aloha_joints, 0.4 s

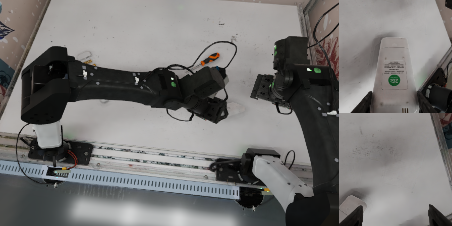R joints 2 57 49 -61 16 16, 213 -344 138, 35 -26 -90, -30 -94 16, 81. L joints -70 112 80 -17 5 -45, 161 -187 92, 13 -64 -76, -50 -70 50, 55. Camera -114 -67 719, 38 4 -93, 11 -99 0
[-1.222, 1.962, 1.400, -0.293, 0.096, -0.778, 0.59, 0.043, 0.994, 0.853, -1.067, 0.286, 0.272, 0.87]

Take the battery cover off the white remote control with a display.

[-1.310, 2.075, 1.375, 0.026, -0.269, -0.523, 0.47, -0.079, 1.327, 1.057, -1.111, 0.106, 0.445, 0.80]
